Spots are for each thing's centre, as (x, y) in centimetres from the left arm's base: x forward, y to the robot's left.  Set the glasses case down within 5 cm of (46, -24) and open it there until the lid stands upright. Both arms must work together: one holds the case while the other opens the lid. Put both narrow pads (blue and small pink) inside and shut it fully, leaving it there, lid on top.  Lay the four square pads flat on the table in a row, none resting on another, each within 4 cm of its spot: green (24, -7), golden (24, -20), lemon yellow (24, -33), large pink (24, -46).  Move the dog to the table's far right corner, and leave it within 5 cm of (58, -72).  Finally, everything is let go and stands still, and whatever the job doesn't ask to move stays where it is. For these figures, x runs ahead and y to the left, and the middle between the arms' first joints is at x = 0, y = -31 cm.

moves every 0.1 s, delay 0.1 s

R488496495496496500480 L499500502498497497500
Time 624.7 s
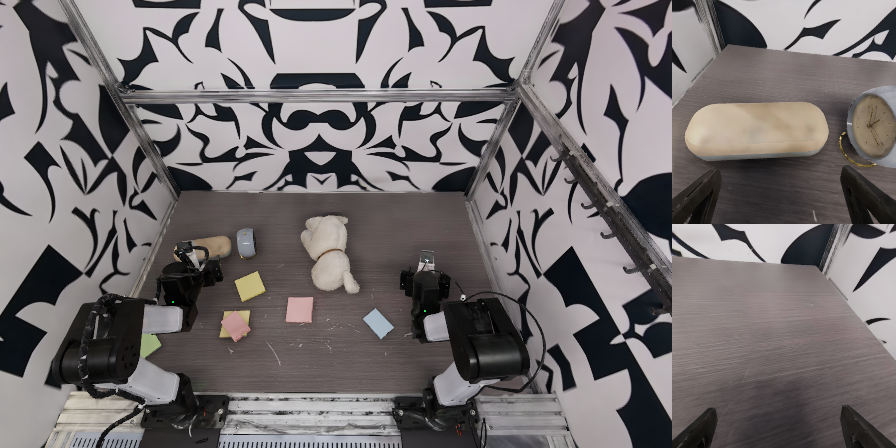C552 R570711369526541587597485479090 L398707374489540591599494514090

R477492491493493501480 L498499503497493494500
R466486487490489502489 L497498505495489491500
R459484486488487503500 L496494508495487489500
R461488486486488502500 L495492508496486488500
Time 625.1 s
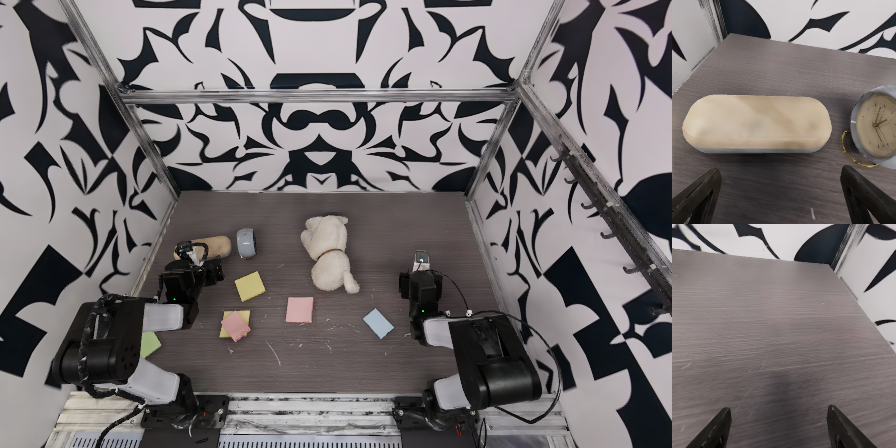C552 R561707366517546587598485489070 L398708375486546588597490521090

R461493483484488502500 L493494506495485487500
R461496480482488502500 L494497504494484487500
R463495479483488502500 L494497503493485487500
R462491480484488502500 L495496503494484487500
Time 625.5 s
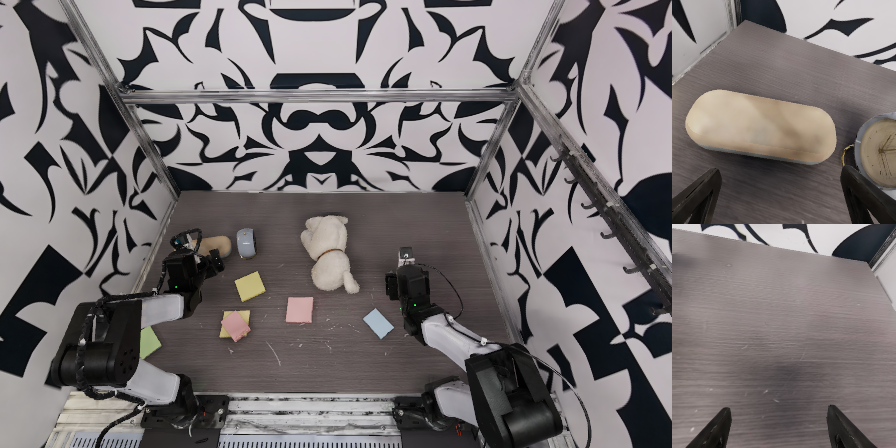C552 R548704362504558581599486505070 L397707377481552583592480534090

R461489479484488502500 L494496503493484487500
R462488480484488502500 L495496502493484488500
R462486479485488502500 L495497502493484488500
R463486478485488502500 L495501501492484488500
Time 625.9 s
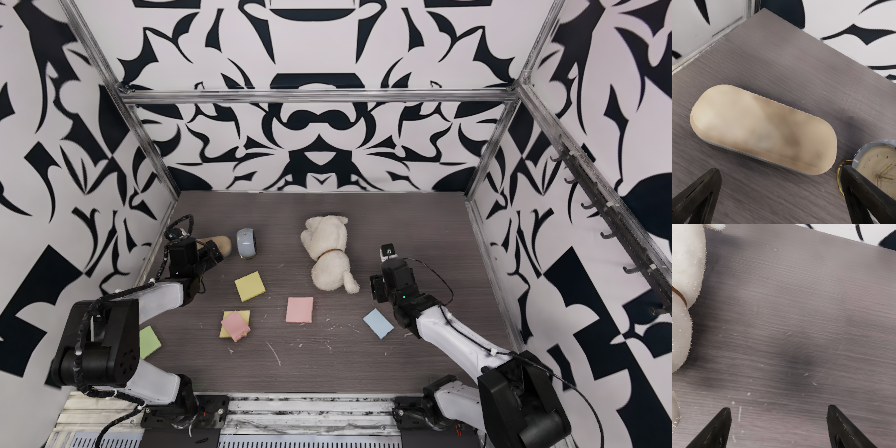C552 R536700357492569572597489521070 L396704380476559577583471547090

R463487478485488502500 L496504500491485488500
R462488478484488502500 L496506500491485487500
R461490478483488502500 L496506499490484487500
R464492478484489502500 L496505499491485488500
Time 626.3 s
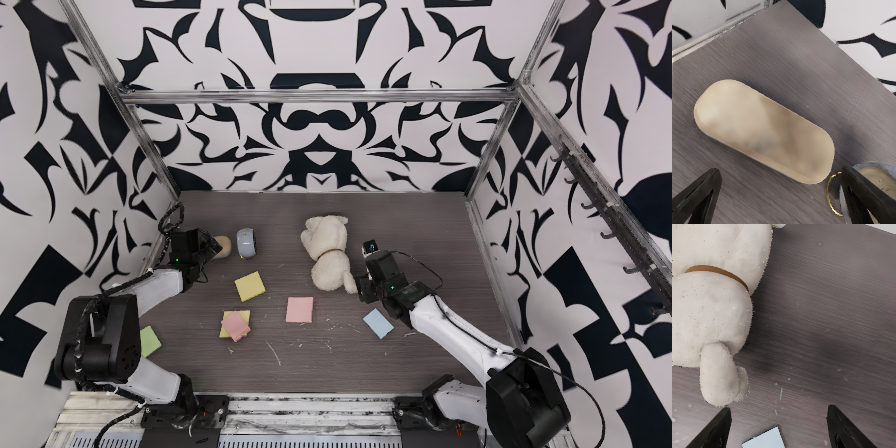C552 R523695353481577561593494536070 L395704382475566570573465559090

R473507482487492501500 L494504500490483487500
R483523485490494501500 L494505500489481485500
R491522490493497500500 L493505500487479484500
R495514493496499501500 L493505499487478483500
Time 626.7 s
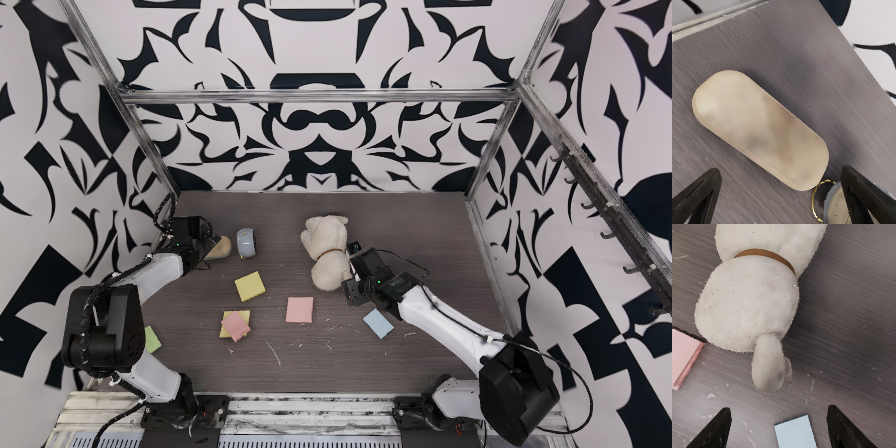C552 R516700348477584550590499543070 L394702385474574562558460571090

R495502498 L492506496486477482500
R495498500 L492507494485477481500
R496499499 L494508493485478480500
R497499499 L496508492485478480500
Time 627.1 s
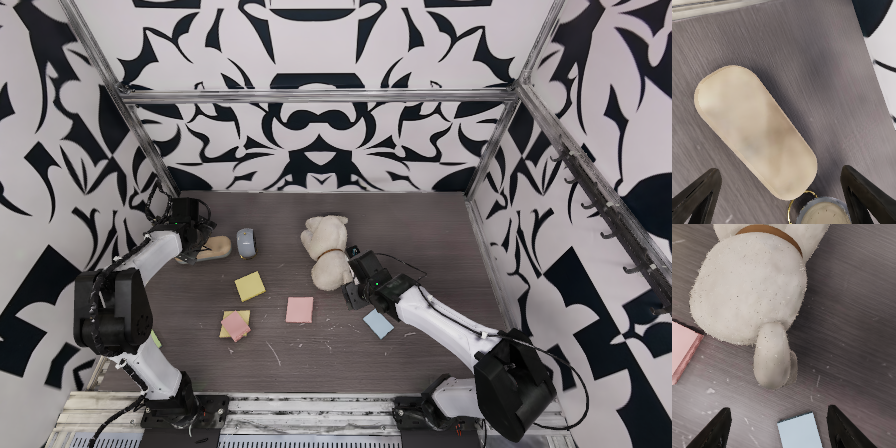C552 R516701348477584549590500543070 L392701389476583550535459584090

R497499499 L497508491485478480500
R497499499 L497508492484479480500
R497499499 L498507492484479480500
R497499499 L498507491484479480500
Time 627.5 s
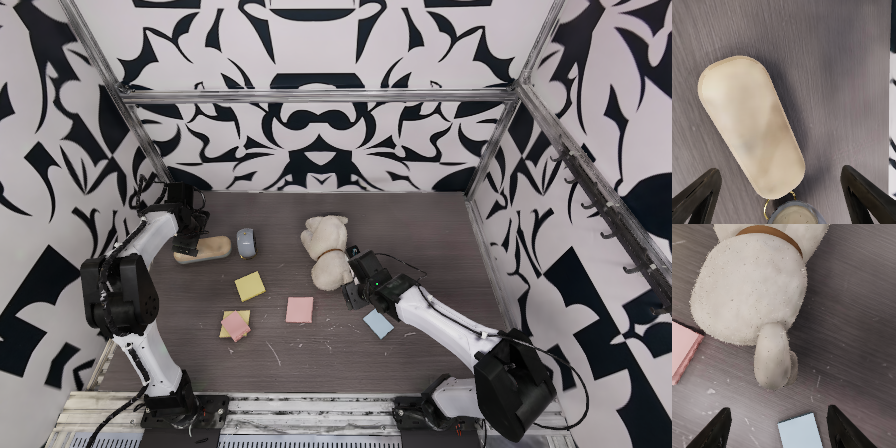C552 R516701348477584549590500543070 L390700392483591538511463592090

R497500499 L499509489484479479500
L500510488483479479500
L502516486485484484500
L504519483488489489500
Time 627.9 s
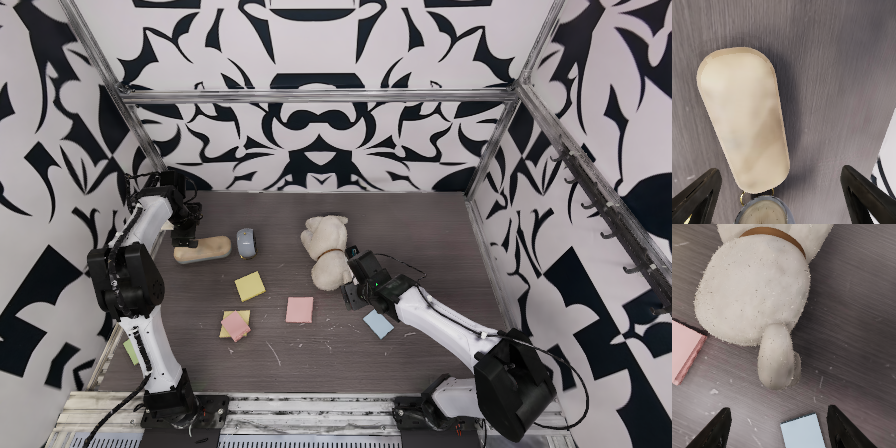C552 R515701348476584549590501543070 L388701395493595529488470595090

L506520481490493493500
L504519485492495495500
L502518487493497496500
L501518489493497497500
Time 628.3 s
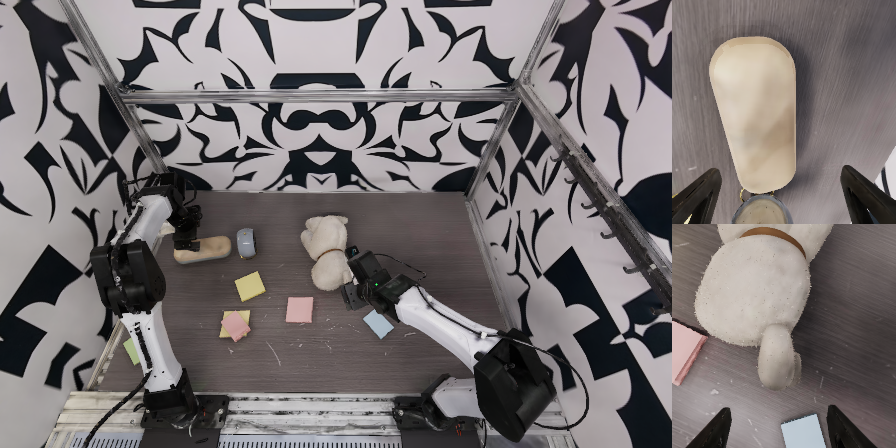C552 R515701348476584549590501543070 L389704393497597525483475595090

L501519490494497497500
L500518491494497498500
L500516491494498498500
L499513492495498498500
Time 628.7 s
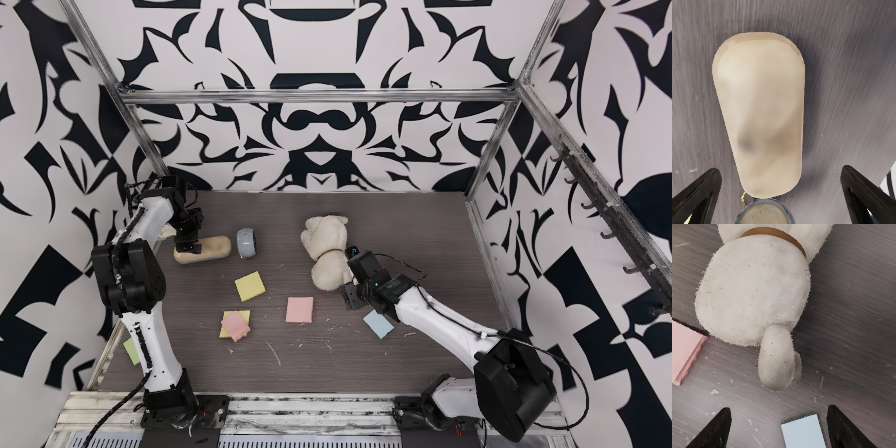C552 R515701348476584549590501543070 L390706392497597524482476595090

L499511492495498498500
L499510491495498498500
L499510491495498499500
L499510491494498499500
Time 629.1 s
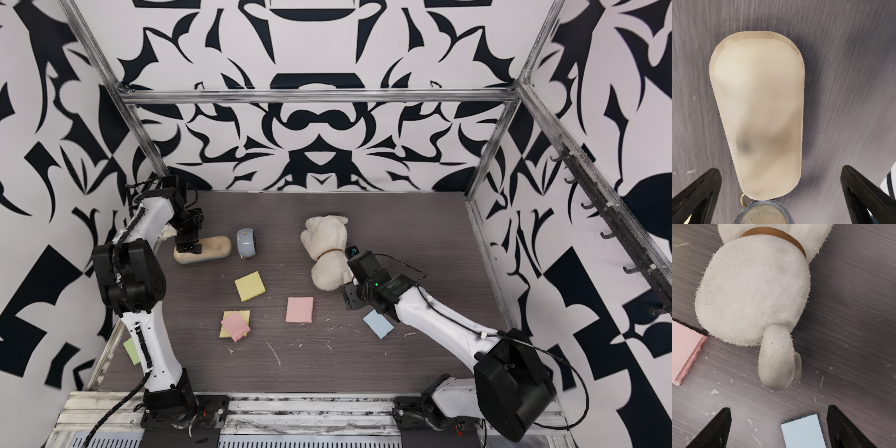C552 R515701348476584549590501543070 L390707393498597524482476595090

L499510491494498499500
L499510490494498499500
L499509491495498499500
L499509491495498499500
L499509491495498499500
L499509490495498499500
L499509490494498499500
L499509490494498499500
L499508490495498499500
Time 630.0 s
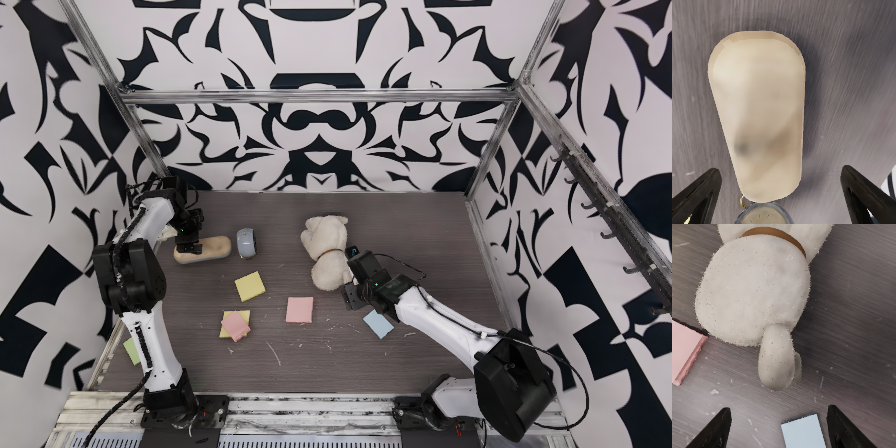C552 R515701348476584549590501543070 L390707393498597524482476595090

L499508490495498499500
L499508490495498499500
L499507491495498499500
L499507491495498499500
L499507491495498499500
L499507491495498499500
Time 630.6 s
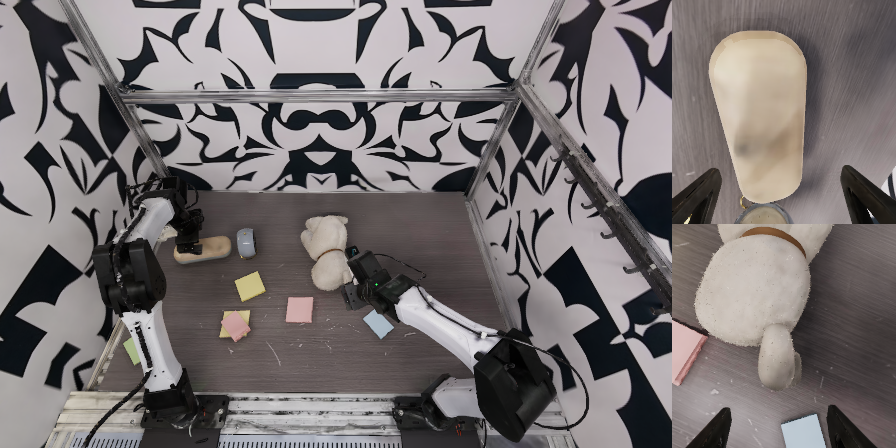C552 R515701348476584549590501543070 L389708392498597524481476595090

L499507491495498499500
L499507491495499499500
L499507491495499499500
L499507491495499499500
L499507491495499499500
R498504509500499500500 L498518492495498499500
R495509517 L497528493495498499500
R493515521500498500500 L497535496496498499500
R493516522 L497534501
R494507519502498501500 L498522505
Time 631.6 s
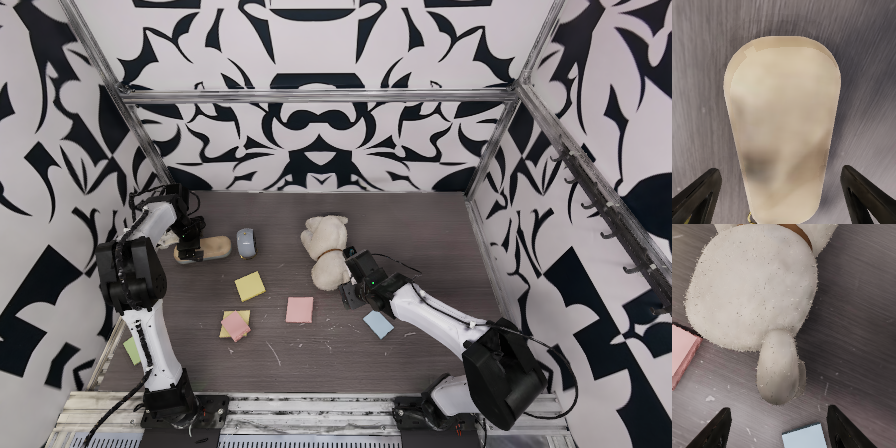C552 R514706350476585547590501544070 L389717389498598517480483596090

R494505517503499501500 L498516507
R494506516503499501500 L498513507
R495508515 L498515506
R497507512 L499513504
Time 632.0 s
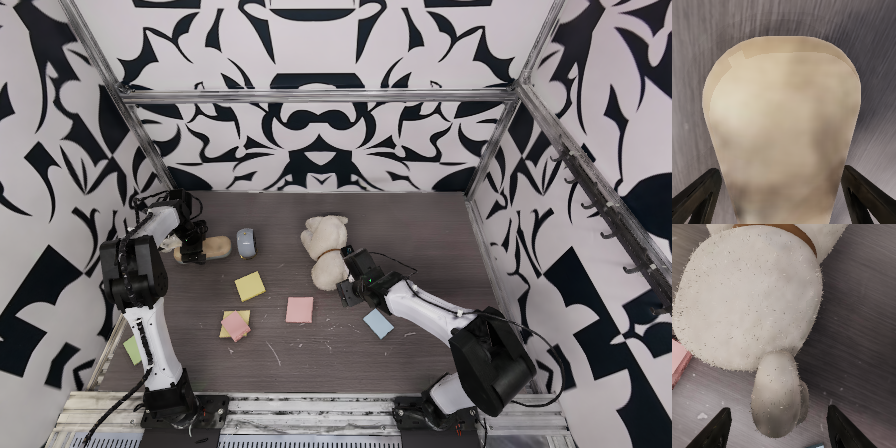C552 R512709354475584548589501545070 L388721391498598519479481596090

R498506511 L499508502
R499506510 L499504502
R499508510 L500502501
R499510510 L500502501
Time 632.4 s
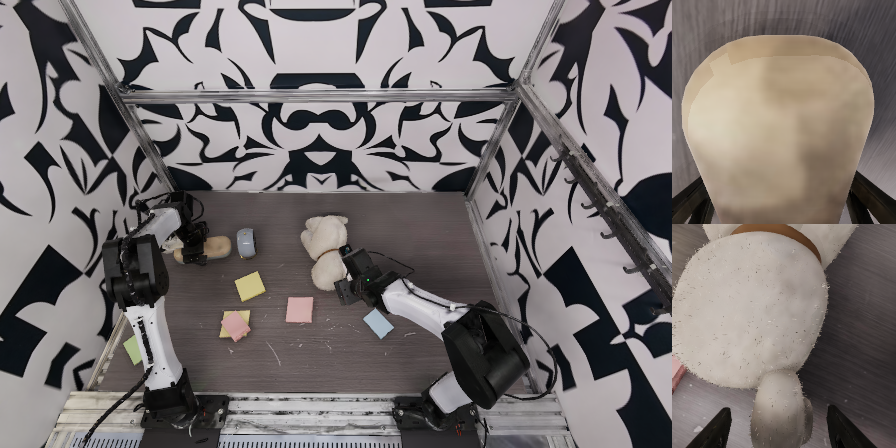C552 R511710355474583549589501545070 L388723392498598519479481596090

R499510509 L500502500
R500507508 L500502500
R501504507 L500502500
R502502506500500499460 L500502500500500500460
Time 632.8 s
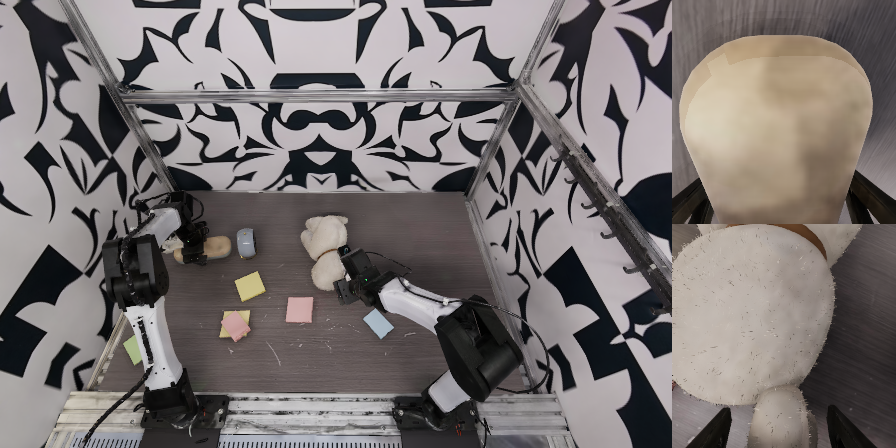C552 R510712356474583549589501545070 L388723392498598519479481596090

R502503505500500499460 L500502500500500500460
R502503504500500499460 L500503499500500500460
R502503504500500499465 L500502499500500500460
R502503504500500499467 L500502499499500500460
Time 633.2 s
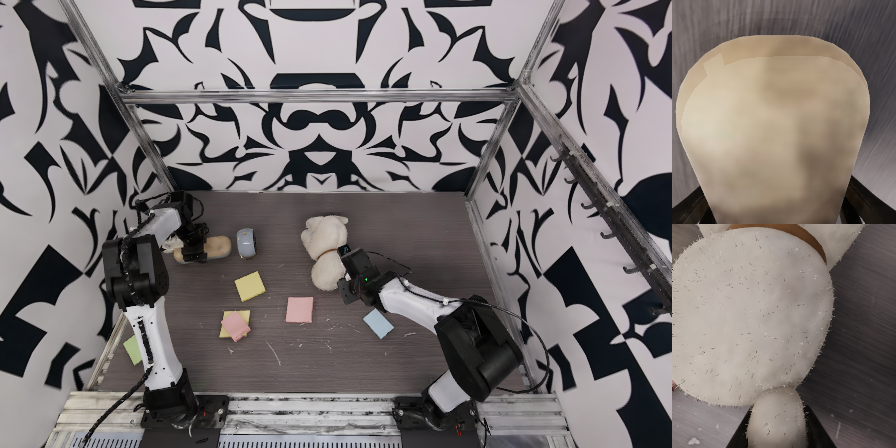C552 R510712357474583549589502545033 L388723392498598520479480596077

R502503504500500499467 L500502499
R502503504500500499468 L500502499
R502503504 L500502499
R502503503 L500502499
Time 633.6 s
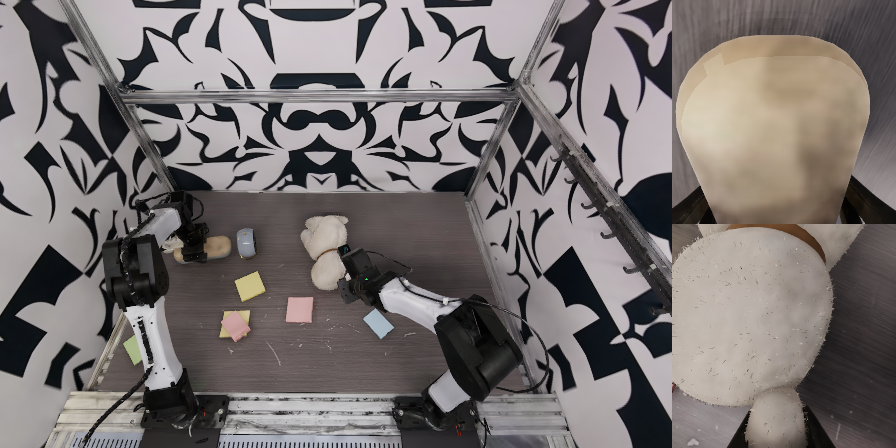C552 R510712357474583549589501545033 L388723392498598520479480596077

R502502502 L500502499
R502502501 L500502499
R502502501 L500502499
R502502501 L500502499
R502502501 L500502499
R502502501 L500502499
R502502501 L500502499
R502502500 L500502499
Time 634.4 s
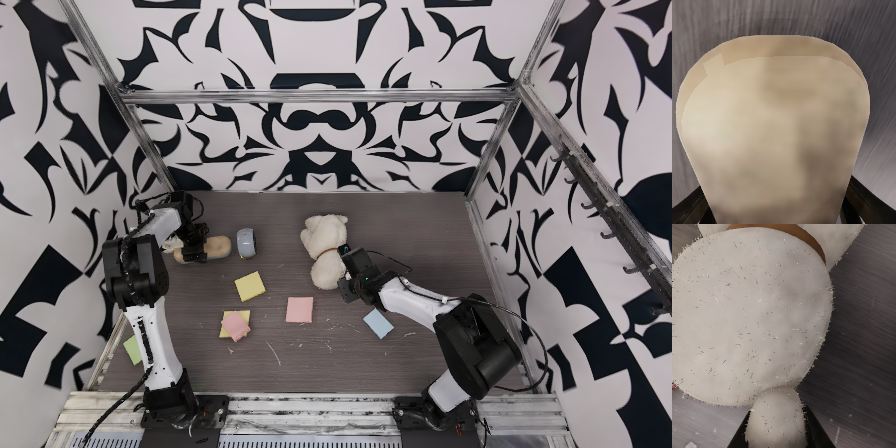C552 R510712358473583549589501546032 L388723392498598520479480596077

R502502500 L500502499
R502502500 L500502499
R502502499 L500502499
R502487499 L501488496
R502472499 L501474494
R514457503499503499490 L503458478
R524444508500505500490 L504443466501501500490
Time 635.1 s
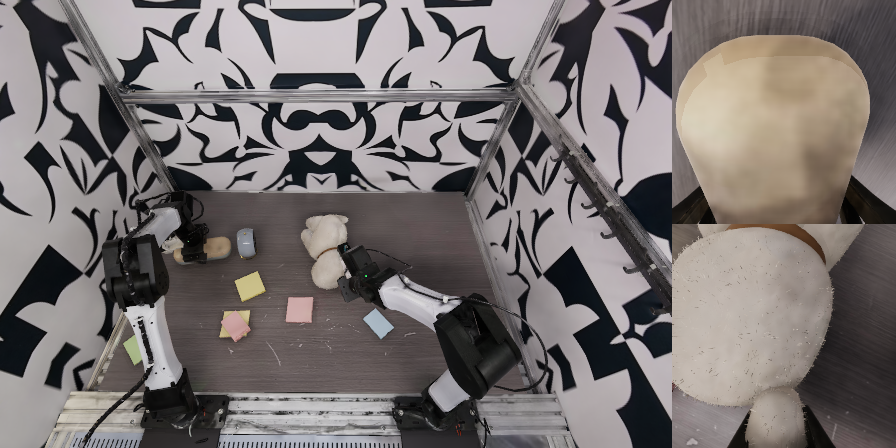C552 R511711358475584547589501545032 L389723390498599517479483596077

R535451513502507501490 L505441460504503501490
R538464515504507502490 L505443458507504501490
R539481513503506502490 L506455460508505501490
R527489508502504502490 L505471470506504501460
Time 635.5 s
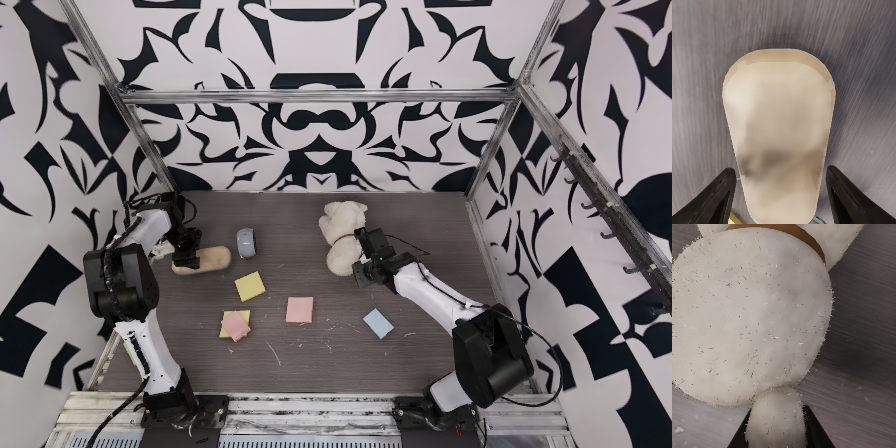C552 R525701363482585549594500535032 L390710375499599515481485597037

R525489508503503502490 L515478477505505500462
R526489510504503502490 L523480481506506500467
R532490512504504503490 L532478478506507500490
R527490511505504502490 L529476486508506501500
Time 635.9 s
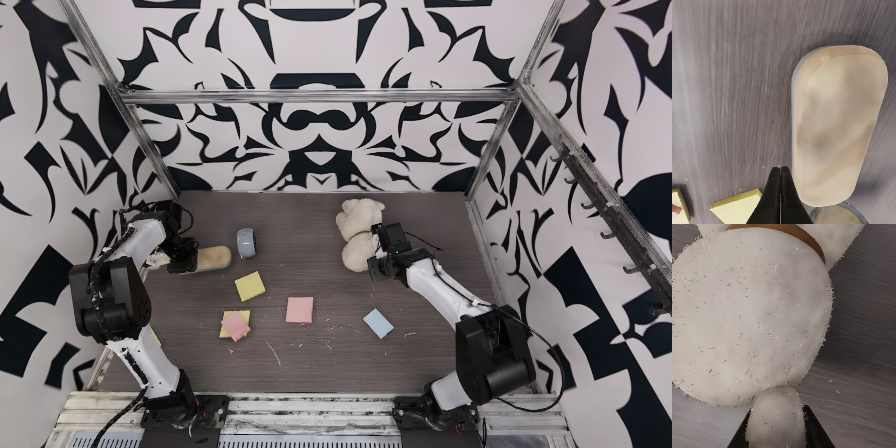C552 R536701366486586549596500528032 L394709365500599512484488598000

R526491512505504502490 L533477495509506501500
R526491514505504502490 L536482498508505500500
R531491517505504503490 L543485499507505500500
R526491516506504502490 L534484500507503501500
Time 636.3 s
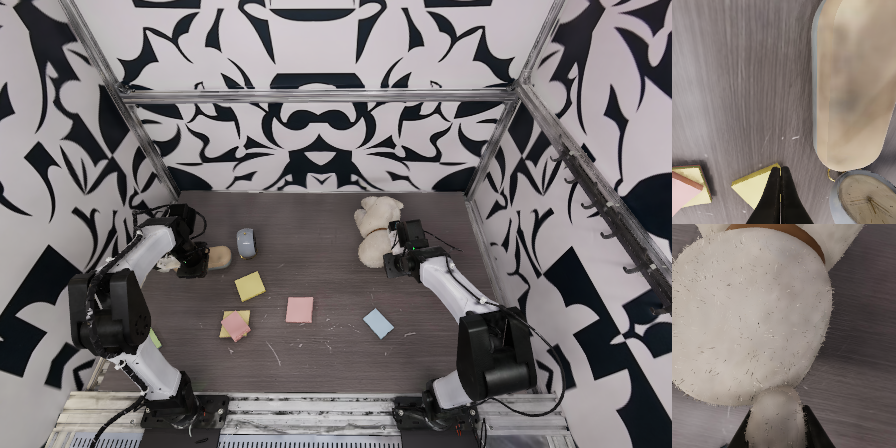C552 R548702369490586549598500520032 L406708362501599513492487599000

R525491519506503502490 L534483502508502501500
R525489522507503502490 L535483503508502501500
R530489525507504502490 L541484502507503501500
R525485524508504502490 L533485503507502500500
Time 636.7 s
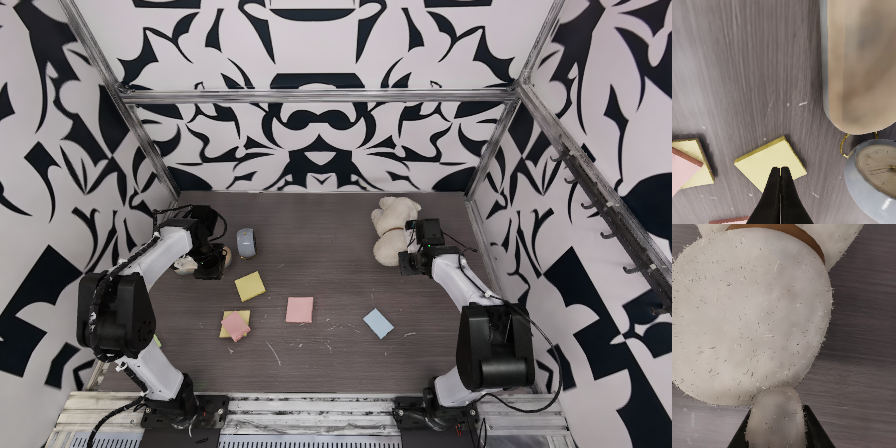C552 R559706371493588547599501513032 L418707361502599513498487599000

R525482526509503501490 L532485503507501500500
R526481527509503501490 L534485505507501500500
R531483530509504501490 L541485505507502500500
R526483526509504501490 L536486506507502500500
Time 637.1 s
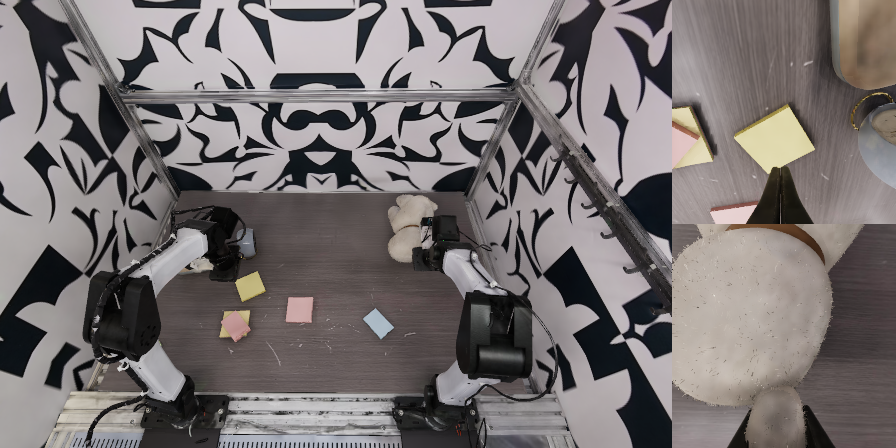C552 R570706375497587548600501505032 L430707360502599514502486599000

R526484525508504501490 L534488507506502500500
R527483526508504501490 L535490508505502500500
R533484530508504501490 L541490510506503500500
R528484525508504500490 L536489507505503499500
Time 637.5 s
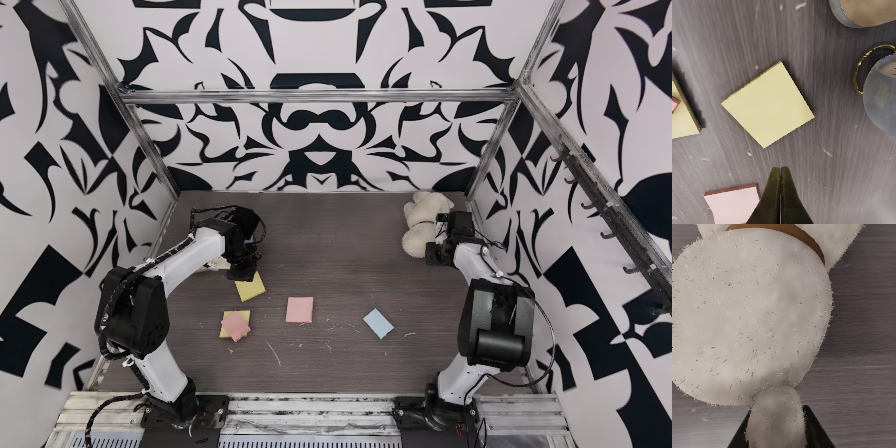C552 R581707380500587549600501498032 L441707361503599515507485599000

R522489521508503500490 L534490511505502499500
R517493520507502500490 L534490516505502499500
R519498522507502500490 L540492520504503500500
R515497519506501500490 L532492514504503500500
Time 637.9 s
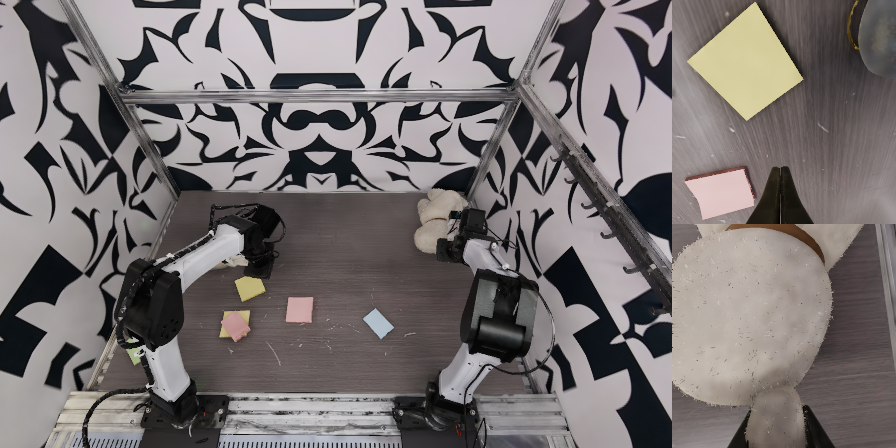C552 R589708384503586551600501493032 L453708365504599516511483598000

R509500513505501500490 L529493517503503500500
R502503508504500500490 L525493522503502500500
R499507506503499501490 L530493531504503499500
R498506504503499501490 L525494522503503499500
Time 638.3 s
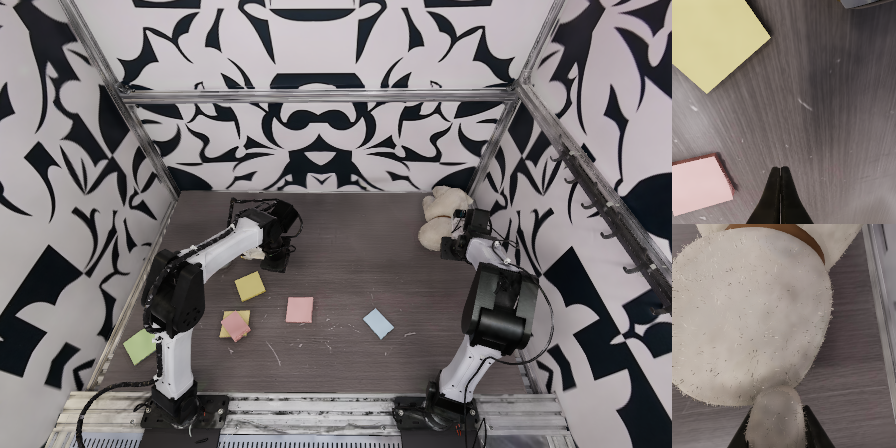C552 R592710386504585553600500492032 L462710373504598517514483598000

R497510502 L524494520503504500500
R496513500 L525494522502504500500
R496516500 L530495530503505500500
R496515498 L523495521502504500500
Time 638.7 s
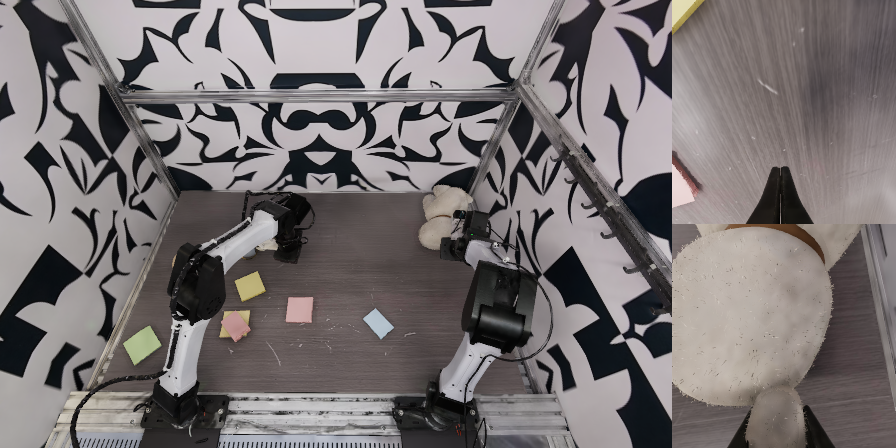C552 R592712388505583556600500492032 L470712382505598518515481597000

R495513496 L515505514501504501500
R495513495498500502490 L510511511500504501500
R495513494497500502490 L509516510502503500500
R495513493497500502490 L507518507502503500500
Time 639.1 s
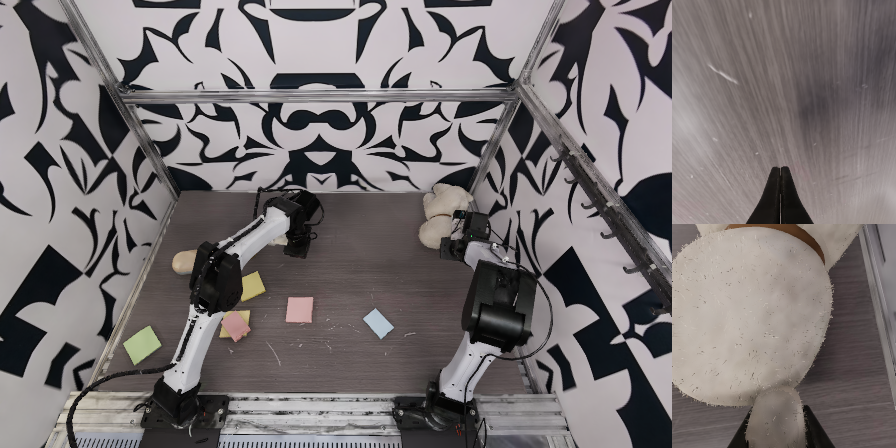C552 R592712388505582557600500492032 L473719387504599516518483597000

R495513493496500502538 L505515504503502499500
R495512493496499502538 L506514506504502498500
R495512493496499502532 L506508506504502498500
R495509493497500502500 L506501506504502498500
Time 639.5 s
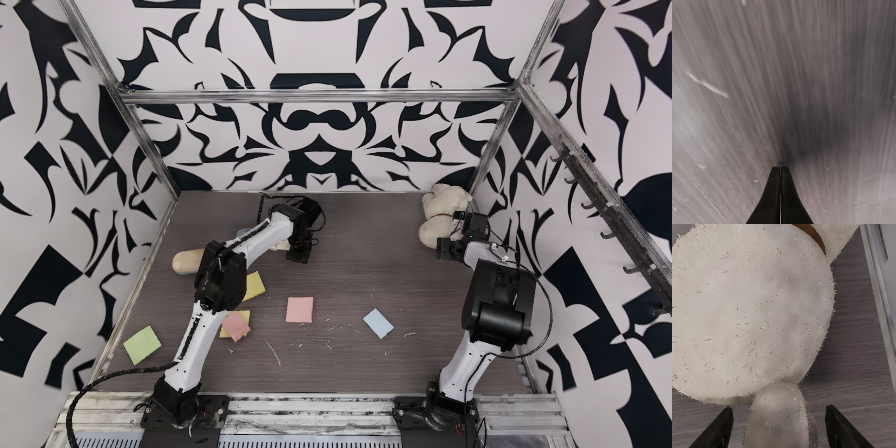C552 R592714388504583556600500492069 L473726386503599515518485597000

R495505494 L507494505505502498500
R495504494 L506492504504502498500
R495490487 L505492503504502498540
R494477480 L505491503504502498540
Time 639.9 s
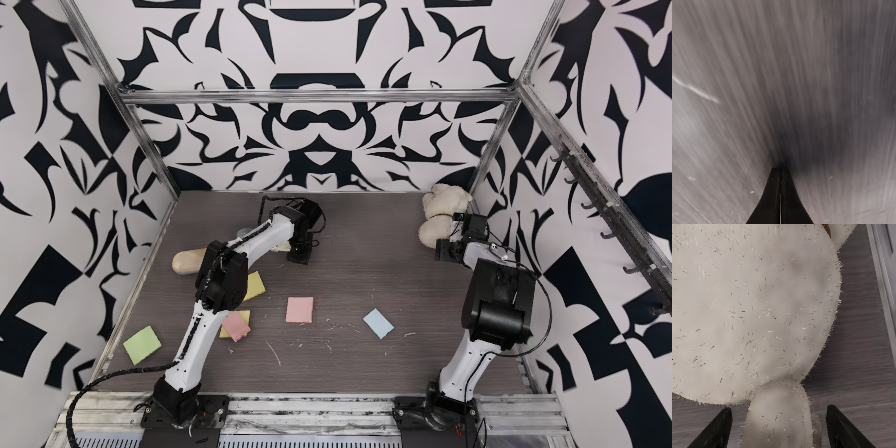C552 R592715388504583555600500492069 L474726388504598517518482597013

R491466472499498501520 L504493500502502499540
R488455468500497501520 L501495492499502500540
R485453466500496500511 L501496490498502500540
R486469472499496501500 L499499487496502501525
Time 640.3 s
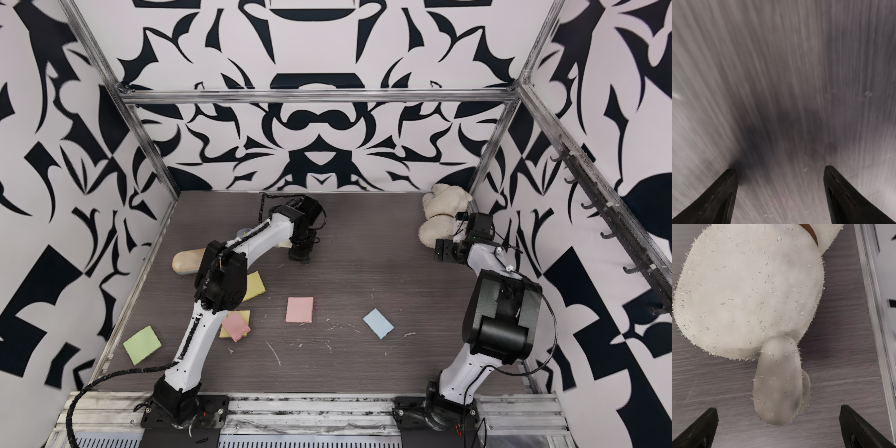C552 R591704381505583556600499493089 L475724392506597523517476595081

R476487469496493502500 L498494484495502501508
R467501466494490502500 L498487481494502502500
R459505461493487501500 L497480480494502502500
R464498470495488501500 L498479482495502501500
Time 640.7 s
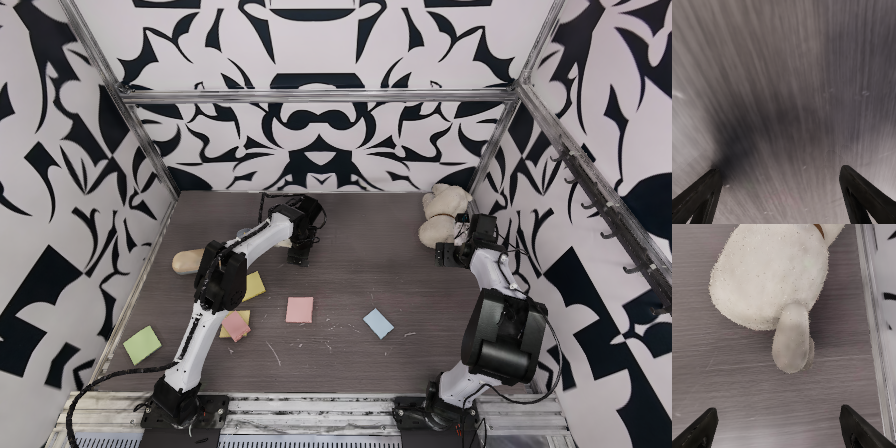C552 R586703372501586552600499499089 L473724389504598519518480596088

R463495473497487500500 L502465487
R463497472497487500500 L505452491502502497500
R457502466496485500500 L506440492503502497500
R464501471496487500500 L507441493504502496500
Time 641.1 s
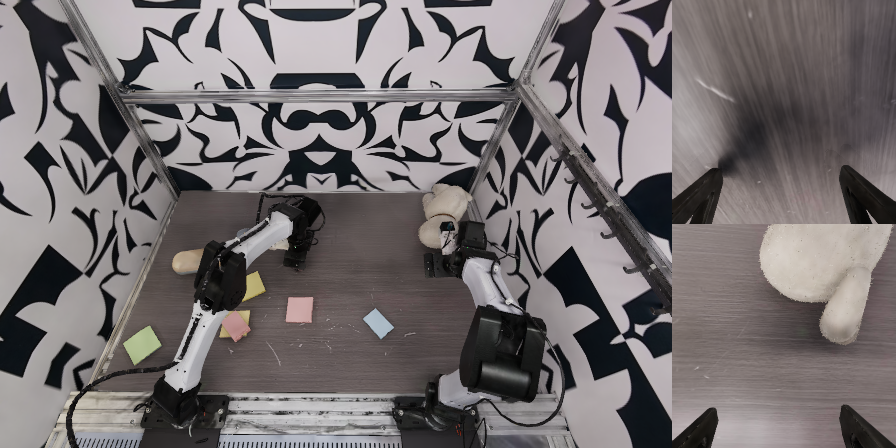C552 R575703365496587549599498511089 L472722386501599514518486597088

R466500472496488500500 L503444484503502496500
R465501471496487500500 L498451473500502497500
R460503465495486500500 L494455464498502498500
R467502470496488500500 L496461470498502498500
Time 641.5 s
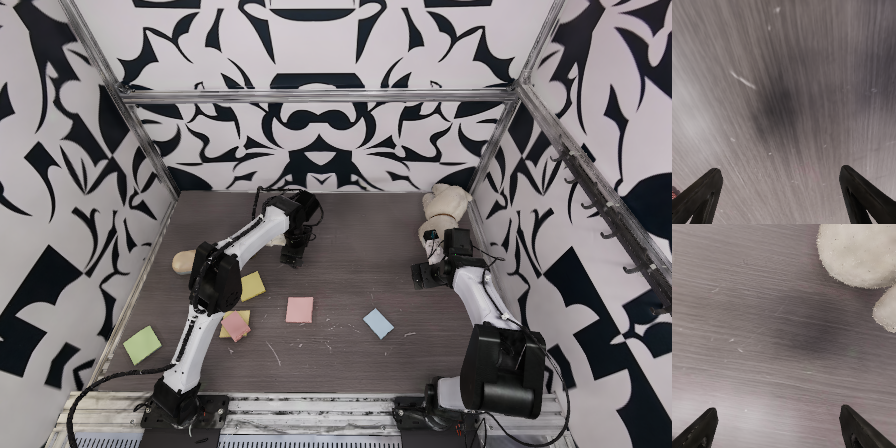C552 R567704359491589545598498522089 L470714382501599513519487597088

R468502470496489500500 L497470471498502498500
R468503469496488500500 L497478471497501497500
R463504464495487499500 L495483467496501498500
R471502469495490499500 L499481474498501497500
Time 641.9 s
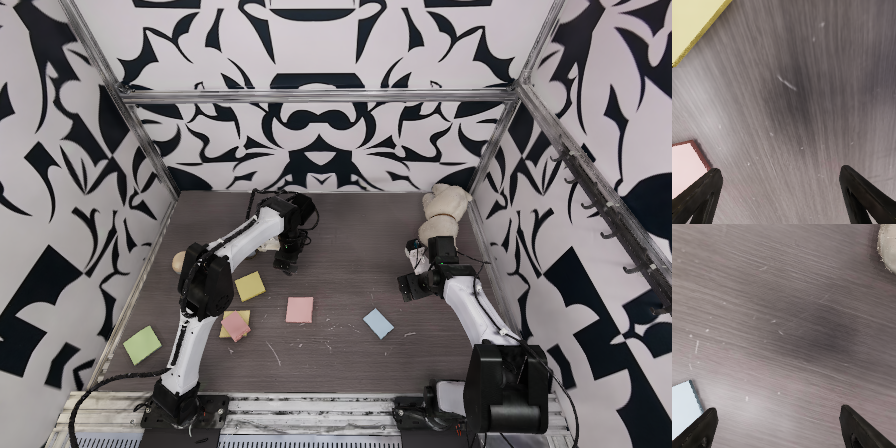C552 R554705351485591540593499537089 L466712372499600504519496598088

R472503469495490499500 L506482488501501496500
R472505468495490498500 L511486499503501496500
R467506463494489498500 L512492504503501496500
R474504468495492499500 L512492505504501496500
